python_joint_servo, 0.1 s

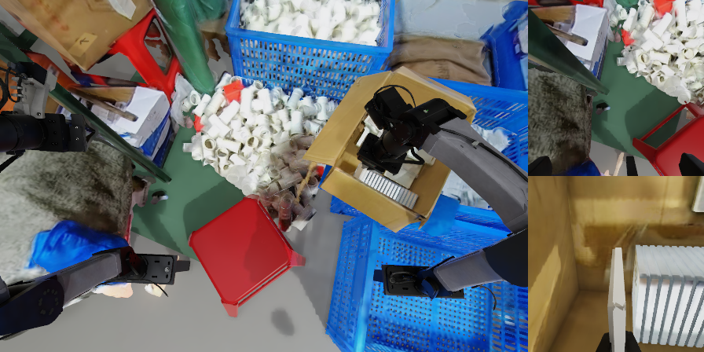R joints 29 101 87 -72 -2 58, 290 -228 140, 2 7 -100, -48 -87 -6, 9. L joints 12 75 99 -83 6 12, 276 444 328, 50 2 -86, -1 -100 -3, 92. Camera 37 25 803, 31 3 -95, 4 -100 -2
right.servo_j([0.502, 1.770, 1.521, -1.263, -0.038, 1.004])
right.gripper.move(0.009)
left.servo_j([0.207, 1.316, 1.734, -1.454, 0.100, 0.203])
left.gripper.move(0.092)

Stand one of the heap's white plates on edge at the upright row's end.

right.servo_j([0.494, 1.774, 1.373, -1.105, 0.000, 0.996])
right.gripper.move(0.000)
